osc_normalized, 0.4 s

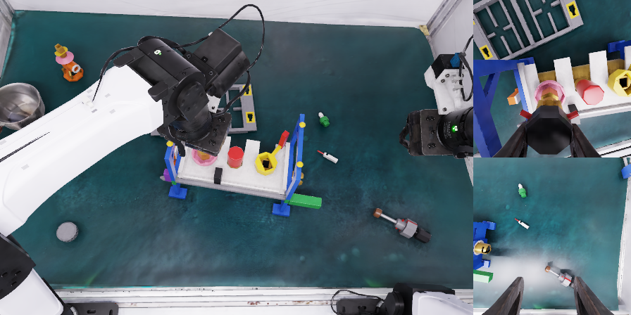R 272 -317 226, 41 0 -91, 0 -100 0, 54. L 295 52 177, 25 -9 -96, -36 -93 -1, 39. Camera -14 21 724, 44 -5 -90, -2 -100 5

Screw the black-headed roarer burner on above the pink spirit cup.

[0.000, 0.000, 0.000, 0.000, 0.000, 0.000, -0.16, 0.005, -0.006, -0.012, -0.005, 0.001, -0.007, 0.99]
